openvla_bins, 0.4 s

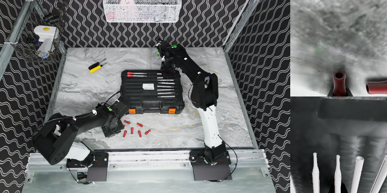R 123 -116 1037, -2 37 93, 4 93 -37, 6. L -164 194 952, -2 48 88, 88 -40 24, 10. Camera 944, 2 -48 -88

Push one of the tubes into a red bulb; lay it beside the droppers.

128 121 117 131 127 127 0 129 123 121 128 128 127 0
